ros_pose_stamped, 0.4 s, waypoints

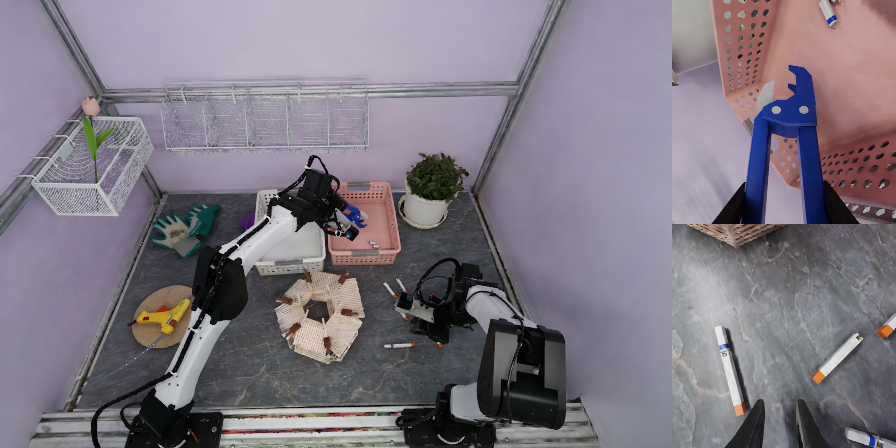R 217 -259 34, 13 52 -84, 96 -28 -2, 24. L 548 -77 129, 58 -48 -65, -31 61 -73, 48. Camera -136 -53 874, 64 -1 -77, -2 -100 0
right_pose: {position: {x: 0.2171, y: -0.2590, z: 0.0337}, orientation: {x: -0.771, y: -0.572, z: -0.216, w: 0.176}}
right_gripper: {position: 0.0242}
left_pose: {position: {x: 0.5476, y: -0.0774, z: 0.1290}, orientation: {x: -0.271, y: 0.867, z: -0.350, w: 0.227}}
left_gripper: {position: 0.0475}

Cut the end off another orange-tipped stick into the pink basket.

right_pose: {position: {x: 0.1952, y: -0.2539, z: 0.0439}, orientation: {x: -0.700, y: -0.649, z: -0.214, w: 0.207}}
right_gripper: {position: 0.0246}
left_pose: {position: {x: 0.5477, y: -0.0772, z: 0.1288}, orientation: {x: -0.271, y: 0.867, z: -0.349, w: 0.228}}
left_gripper: {position: 0.0463}
